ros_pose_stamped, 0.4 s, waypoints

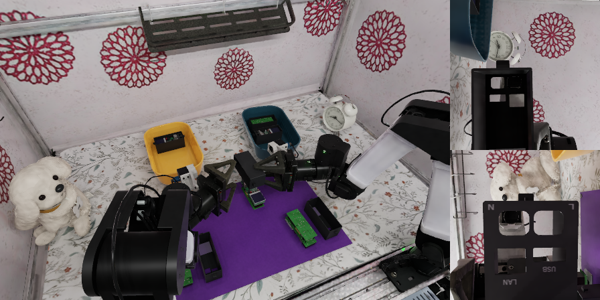R 314 -4 130, 33 94 -4, -6 -2 -100, 41. L 317 72 145, 48 -88 -1, 1 0 100, 84. Camera -80 239 651, 67 -25 -69, -36 -93 0
right_pose: {position: {x: 0.3141, y: -0.0041, z: 0.1299}, orientation: {x: -0.709, y: 0.135, z: -0.099, w: 0.685}}
right_gripper: {position: 0.0410}
left_pose: {position: {x: 0.3169, y: 0.0716, z: 0.1448}, orientation: {x: 0.687, y: 0.179, z: 0.170, w: 0.684}}
left_gripper: {position: 0.0837}

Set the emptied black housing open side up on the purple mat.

right_pose: {position: {x: 0.3125, y: -0.0042, z: 0.1409}, orientation: {x: -0.701, y: 0.121, z: -0.111, w: 0.694}}
right_gripper: {position: 0.0000}
left_pose: {position: {x: 0.3156, y: 0.0726, z: 0.1425}, orientation: {x: 0.690, y: 0.185, z: 0.169, w: 0.679}}
left_gripper: {position: 0.0840}
